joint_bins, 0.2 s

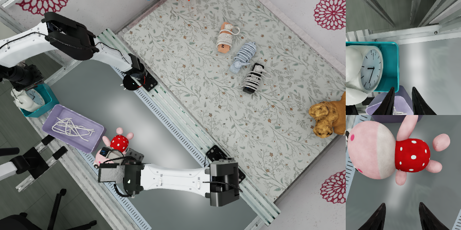R joints 136 106 88 -52 10 26, -290 10 111, -11 34 -93, 94 33 1, 49. L joints 155 115 107 -74 8 72, -366 503 140, -6 19 -98, 99 -14 -8, 27. Camera -120 -74 864, 11 13 -99, 74 -67 0

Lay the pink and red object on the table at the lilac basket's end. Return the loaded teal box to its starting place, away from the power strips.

128 128 129 127 128 128 139 128 129 130 126 127 128 76
